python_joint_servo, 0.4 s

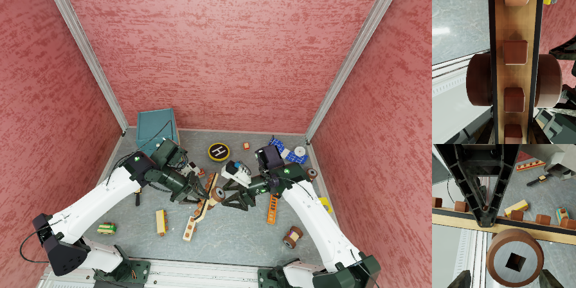R joints 23 77 80 -69 -56 -44, 199 -70 294, -12 84 -52, 96 -4 -28, 65. L joints -39 84 88 -65 47 -59, 181 6 296, -21 -78 -60, 23 -63 74, 31. Camera -78 -48 896, 63 3 -77, 6 -100 1
right.servo_j([0.396, 1.351, 1.392, -1.202, -0.981, -0.761])
right.gripper.move(0.065)
left.servo_j([-0.674, 1.473, 1.539, -1.130, 0.816, -1.023])
left.gripper.move(0.031)

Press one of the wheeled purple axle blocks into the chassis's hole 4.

right.servo_j([0.396, 1.364, 1.393, -1.178, -0.997, -0.764])
left.servo_j([-0.685, 1.479, 1.540, -1.089, 0.844, -1.019])
left.gripper.move(0.000)
